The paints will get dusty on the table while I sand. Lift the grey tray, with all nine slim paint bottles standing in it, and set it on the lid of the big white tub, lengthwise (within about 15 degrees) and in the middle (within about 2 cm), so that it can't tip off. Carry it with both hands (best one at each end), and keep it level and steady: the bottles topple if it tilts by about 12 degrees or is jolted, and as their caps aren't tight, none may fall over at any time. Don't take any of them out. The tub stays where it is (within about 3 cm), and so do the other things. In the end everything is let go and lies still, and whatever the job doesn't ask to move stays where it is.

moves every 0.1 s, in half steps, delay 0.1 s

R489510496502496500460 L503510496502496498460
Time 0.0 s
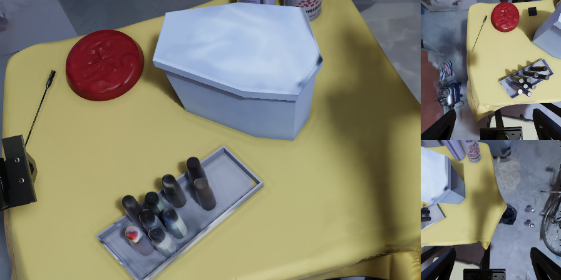C565 R550642332492589545598500518094 L418642307494589545599498516094

R475522491504492501460 L506520491505490497460
R456538485507486504460 L511532484507482493460
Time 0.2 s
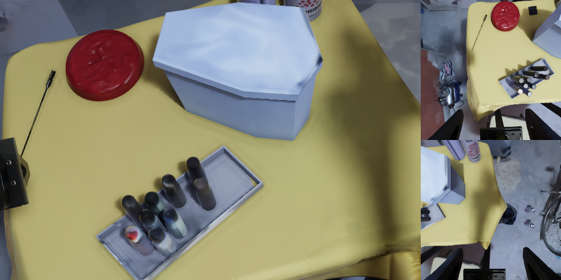C565 R549645332491589544598500519055 L418645306495590543599497517055

R441540480513480505469 L514528480515476495469
R450524486517484505478 L511514488517478497478
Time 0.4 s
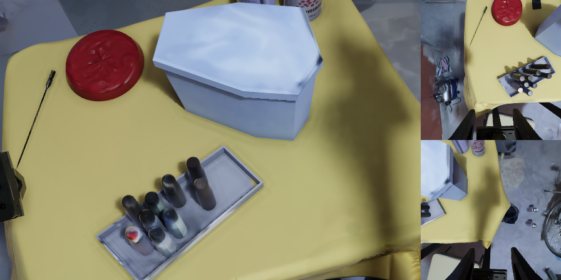C565 R546649330489590543597501524038 L419649304496590542598495520038

R447522492519484506493 L512516492519476498493
R442526497521484508500 L509522496519474496500
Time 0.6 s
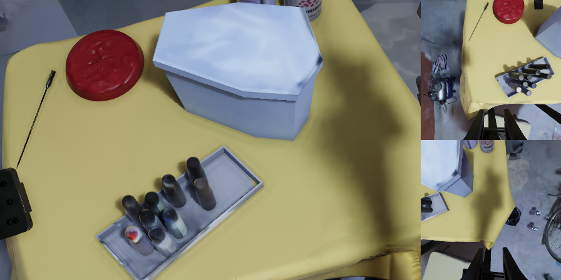C565 R542652327486589544596500529024 L421651302495590544597493525025

R436536494519482508500 L510532490520472494500
R434538493519482508500 L510530490520470494500
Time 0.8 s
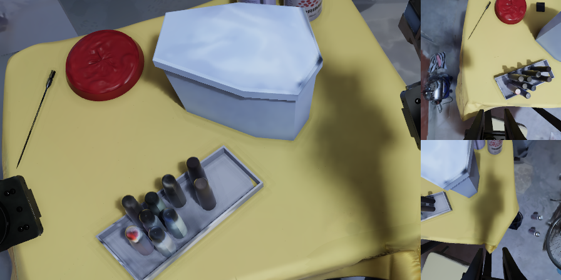C565 R537656326483587545594501534024 L422655301494589546595491530024

R434534495521484508500 L509526494522468494500
R435532497523484509500 L509526496521470496500
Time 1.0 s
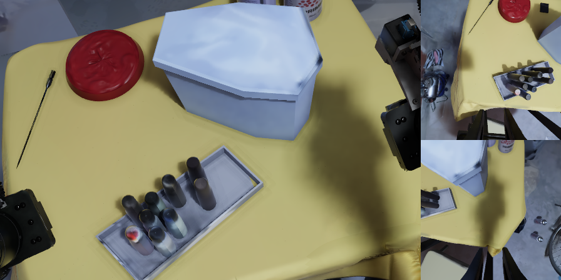C565 R532661324478586546591501541024 L423659299493588547593488536024

R437532498523484509500 L507530495522468494500
R436532502522484511500 L505530495522466494500
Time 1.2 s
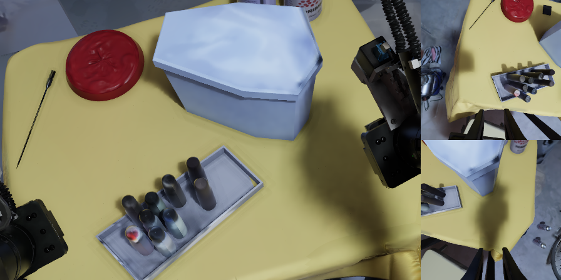C565 R526666322474585546588502547024 L425663297492587549590485541024

R436530504522486511500 L505528495522466494500
R432530505522486511500 L505528497522466494500
